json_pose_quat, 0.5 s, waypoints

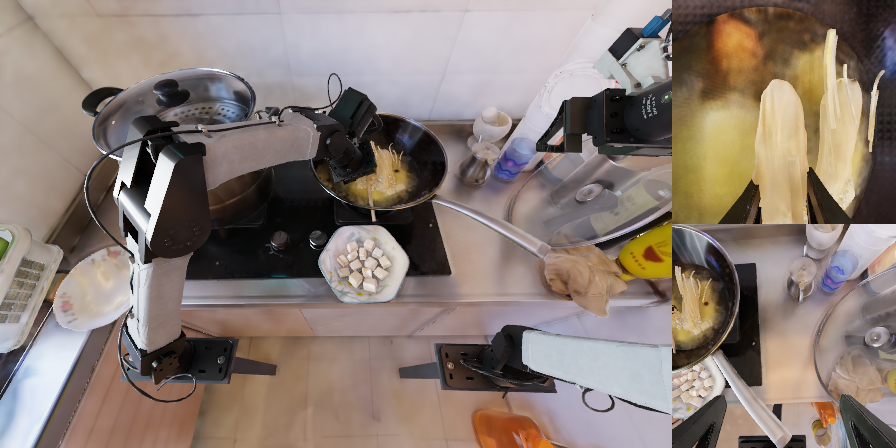R 278 -359 317, 49 0 -87, -3 -100 -1, 92. L 421 -65 109, 41 -40 -82, 7 -88 47, 32. Camera -25 -9 569, 53 2 -85, 2 -100 -1
{"right": {"position": [0.278, -0.359, 0.317], "rotation": [0.002, -0.968, 0.015, -0.251], "gripper": 0.092}, "left": {"position": [0.421, -0.065, 0.109], "rotation": [0.228, 0.950, 0.084, 0.195], "gripper": 0.032}}

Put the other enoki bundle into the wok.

{"right": {"position": [0.273, -0.370, 0.318], "rotation": [0.003, -0.962, 0.034, -0.270], "gripper": 0.052}, "left": {"position": [0.422, -0.065, 0.110], "rotation": [0.224, 0.951, 0.084, 0.197], "gripper": 0.068}}
